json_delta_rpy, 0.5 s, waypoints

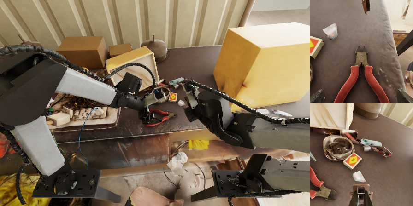R 281 -134 124, 87 23 -44, 38 -88 29, 8. L 278 -9 42, 7 -78 -63, -99 -10 2, 92. Camera -79 4 557, 62 0 -78, 0 -100 0

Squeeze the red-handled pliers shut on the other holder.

{"right": {"position": {"x": -6.4, "y": 1.9, "z": -1.5}, "rotation": {"roll": 20.5, "pitch": -7.2, "yaw": -17.0}, "grip": 0.00}, "left": {"position": {"x": 0.6, "y": -0.5, "z": 0.8}, "rotation": {"roll": 0.0, "pitch": 0.0, "yaw": -0.1}, "grip": 1.00}}
